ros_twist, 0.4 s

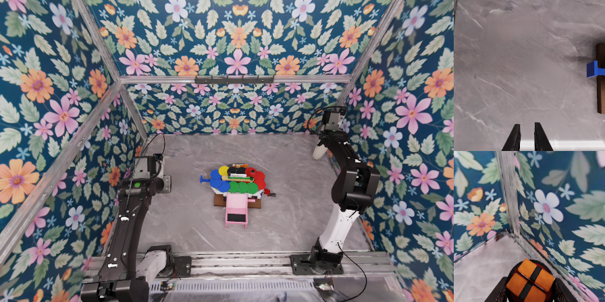R 550 -477 231, 63 -60 -49, -69 -73 0, 41. L 269 316 212, 57 0 -82, 0 -100 0, 14. Camera -119 62 883, 64 -1 -77, -1 -100 0

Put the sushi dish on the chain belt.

right_twist: {linear: {x: -0.045, y: 0.123, z: 0.028}, angular: {x: 0.00, y: 0.03, z: 0.73}}
right_gripper: {position: 0.036}
left_twist: {linear: {x: 0.000, y: 0.000, z: 0.000}, angular: {x: 0.00, y: 0.00, z: 0.00}}
left_gripper: {position: 0.014}
